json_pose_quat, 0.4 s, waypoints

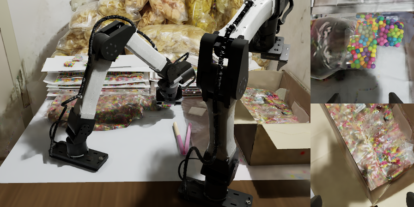R 275 -277 319, 48 -2 -88, -2 -100 2, 94. L 407 68 47, 55 25 -80, 40 -91 -1, 53. Camera -629 -319 642, 81 35 -48, 40 -92 0
{"right": {"position": [0.275, -0.277, 0.319], "rotation": [0.010, 0.968, -0.007, 0.249], "gripper": 0.094}, "left": {"position": [0.407, 0.068, 0.047], "rotation": [0.071, -0.928, -0.194, -0.310], "gripper": 0.053}}

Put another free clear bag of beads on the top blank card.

{"left": {"position": [0.419, 0.071, 0.023], "rotation": [0.064, -0.929, -0.188, -0.312], "gripper": 0.048}}
